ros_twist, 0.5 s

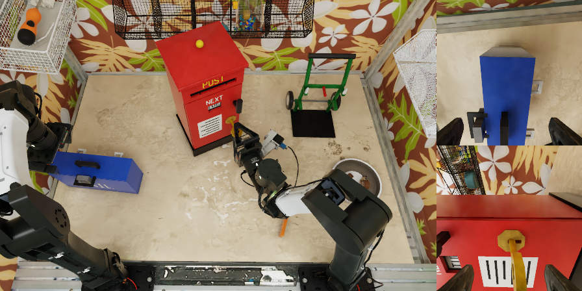R 393 -32 152, 91 41 2, 2 1 -100, 72. L 304 460 180, 1 9 -100, 99 -10 0, 92. Camera -5 10 855, 45 2 -89, 1 -100 -2

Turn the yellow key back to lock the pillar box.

right_twist: {linear: {x: -0.001, y: -0.001, z: -0.001}, angular: {x: 0.00, y: 0.00, z: 0.00}}
right_gripper: {position: 0.072}
left_twist: {linear: {x: -0.001, y: 0.000, z: -0.001}, angular: {x: 0.00, y: 0.00, z: 0.00}}
left_gripper: {position: 0.092}
